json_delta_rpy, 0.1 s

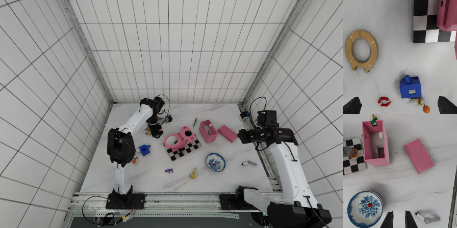R 268 -305 249, 52 12 -85, 20 -98 -1, 16. L 359 164 147, 2 -1 -100, -91 -41 -2, 93. Camera -119 57 882, 64 1 -76, 0 -100 0

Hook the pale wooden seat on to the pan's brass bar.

{"right": {"grip": 0.17}, "left": {"position": {"x": 5.5, "y": 2.4, "z": -5.7}, "rotation": {"roll": 0.5, "pitch": 0.4, "yaw": -0.8}, "grip": 1.00}}
